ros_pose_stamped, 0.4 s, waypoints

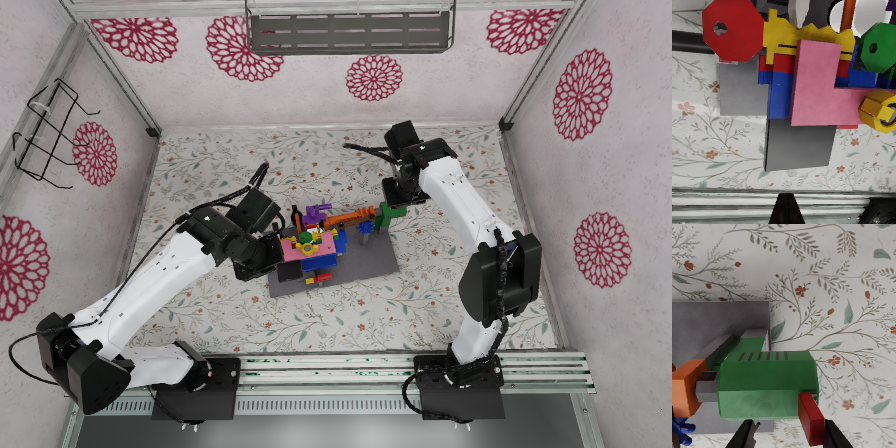R 381 -185 162, 21 0 -98, 18 -98 3, 34. L 211 113 174, 7 -23 -97, 30 -92 24, 0. Camera -42 -35 905, 44 1 -90, -1 -100 -2
right_pose: {position: {x: 0.3814, y: -0.1854, z: 0.1616}, orientation: {x: 0.990, y: 0.089, z: 0.105, w: 0.007}}
right_gripper: {position: 0.0338}
left_pose: {position: {x: 0.2114, y: 0.1131, z: 0.1741}, orientation: {x: 0.980, y: 0.156, z: 0.018, w: 0.120}}
left_gripper: {position: 0.0000}

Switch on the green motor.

right_pose: {position: {x: 0.3800, y: -0.1669, z: 0.1616}, orientation: {x: 0.990, y: 0.094, z: 0.104, w: -0.005}}
right_gripper: {position: 0.0336}
left_pose: {position: {x: 0.2111, y: 0.1132, z: 0.1735}, orientation: {x: 0.980, y: 0.158, z: 0.022, w: 0.123}}
